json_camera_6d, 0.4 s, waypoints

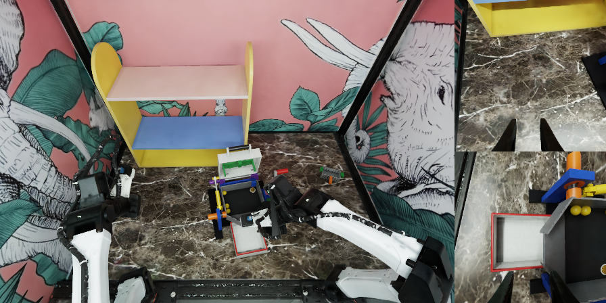R 105 243 752, -47 49 73, -17 -87 46, 36. L -298 152 727, 6 0 100, 100 7 -6, 24. Camera 878, 0 -64 -77
{"right": {"position": [0.105, 0.243, 0.752], "rotation": [-0.863, -0.093, -0.496, -0.173, -0.869, 0.464], "gripper": 0.036}, "left": {"position": [-0.298, 0.152, 0.727], "rotation": [0.073, -0.997, -0.006, 0.995, 0.073, -0.061], "gripper": 0.024}}

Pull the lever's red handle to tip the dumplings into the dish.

{"right": {"position": [0.183, 0.104, 0.744], "rotation": [-0.969, 0.148, -0.199, -0.183, -0.968, 0.172], "gripper": 0.037}, "left": {"position": [-0.298, 0.152, 0.727], "rotation": [0.074, -0.997, -0.006, 0.995, 0.074, -0.062], "gripper": 0.024}}
